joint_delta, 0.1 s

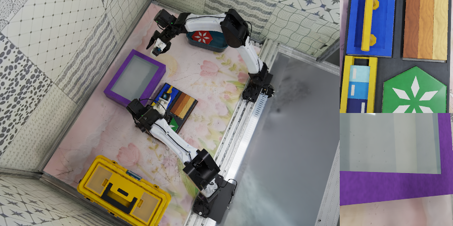R joints 1 128 101 -29 -29 -87, 553 -207 87, 47 49 -73, 85 -4 52, 45. L joints -21 105 90 -64 27 69, 339 103 160, 0 -51 -86, -100 3 -1, 66. Camera 158 376 1189, 14 -28 -95, -89 -45 0

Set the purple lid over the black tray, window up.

R499503495496491498501 L501506500501498498499
